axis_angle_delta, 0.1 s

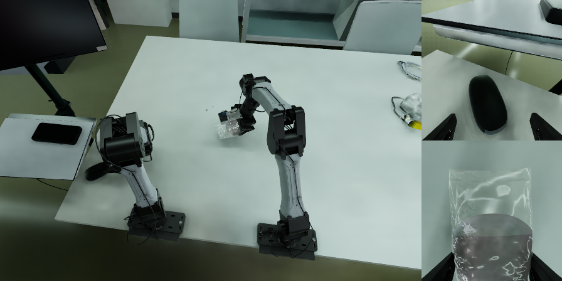R 428 -30 61, -4 26 -96, 92 40 7, 79. L 187 476 62, -30 89 -34, 92 36 14, 85. Camera -196 4 858, 55 8 -83, 13 -99 -1

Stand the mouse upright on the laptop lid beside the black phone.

right position: -0.5 -1.6 2.7; rotation: 0.02 -0.99 0.16 1.1; gripper: 3.9
left gripper: 8.4
